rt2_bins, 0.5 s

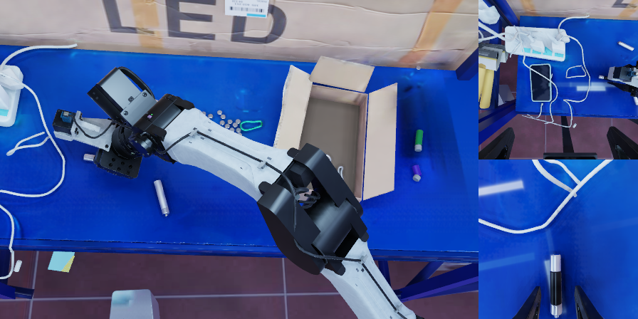R 340 158 28, 10 52 -85, 98 -19 0, 36. L 274 353 296, 44 0 -90, 0 -100 0, 95. Camera 0 -1 853, 37 -9 -92, -3 -100 8

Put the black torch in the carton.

0 128 127 117 128 128 128 157 128 128 128 128 128 128 0
